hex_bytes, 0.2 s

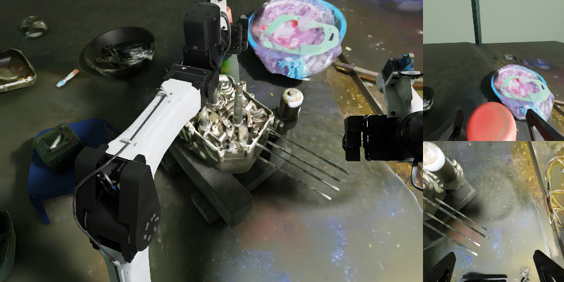R 245 410 277, 3 87 50, 100 0 -7, 95. L 4 367 610, 25 9 96, 97 0 -25, 76. Camera 738, -6 81 59, 100 8 0

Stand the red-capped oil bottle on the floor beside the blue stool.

8008008008008008000007FA80380380080080033C
